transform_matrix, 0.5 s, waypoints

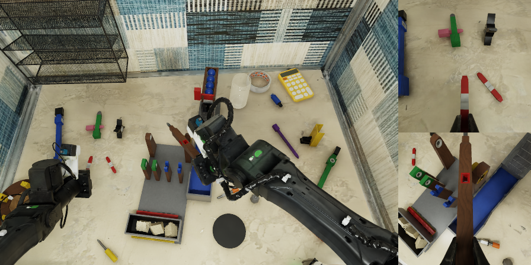R 291 -64 186, 39 35 -85, 50 -86 -12, 18. L 326 285 65, 69 -8 -72, -11 -99 0, 9. Camera 19 -46 827, 49 -2 -87, -5 -100 -1
right matrix: 0.771 0.503 0.391 0.291 0.384 -0.856 0.345 -0.064 0.508 -0.116 -0.853 0.186; gripper: 0.018
left matrix: 0.715 -0.112 0.690 0.326 -0.079 -0.994 -0.080 0.285 0.694 0.002 -0.720 0.065; gripper: 0.009

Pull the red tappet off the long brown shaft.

right matrix: 0.770 0.504 0.391 0.291 0.384 -0.856 0.346 -0.064 0.509 -0.116 -0.853 0.186; gripper: 0.000
left matrix: 0.699 -0.007 0.715 0.320 0.000 -1.000 -0.009 0.309 0.715 0.006 -0.699 0.043; gripper: 0.000
